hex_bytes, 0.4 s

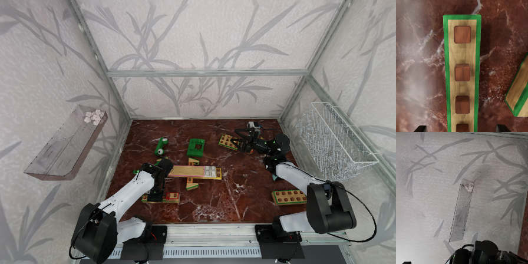R 167 582 460, -92 -11 37, -6 99 13, 80. L -209 812 272, -17 98 1, 0 -1 100, 51. Camera 886, -1 77 64, 100 1 0

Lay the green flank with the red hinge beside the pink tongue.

80080080080080080025F7E17E597B8087FD80470A
